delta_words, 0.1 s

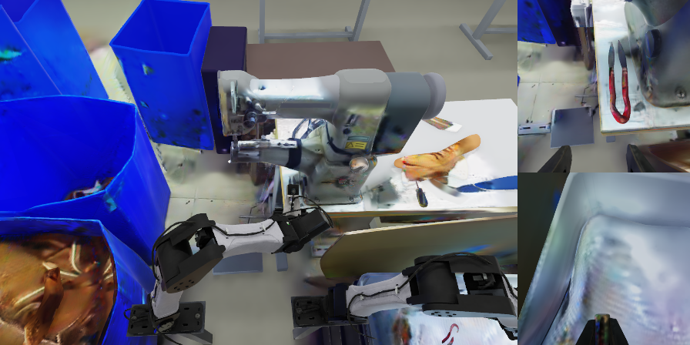R 675 849 120, 56 81 20, 24 7 -97, 11. L 94 809 404, 3 63 77, 100 1 -5, 44. Camera 891, 0 83 56, 100 0 0

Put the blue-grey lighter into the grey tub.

R right 40 down 29 near 41 cw 4 tipright 8 close 11 L tipaway 0 open 1
